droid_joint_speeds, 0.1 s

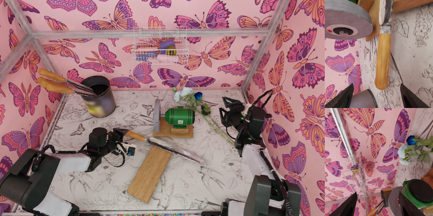R joints -14 74 41 21 -31 88, 409 -319 254, 94 29 -18, -19 1 -98, 61. L joints -21 91 28 32 13 88, 353 127 81, 69 -51 -51, -50 16 -85, 72. Camera -119 -51 882, 63 0 -77, -1 -100 -1

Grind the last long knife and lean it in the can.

[0.00, 0.00, 0.00, 0.00, 0.00, 0.00, 0.33, -0.04, 0.56, -0.01, 0.54, 0.13, 0.02, 0.22]
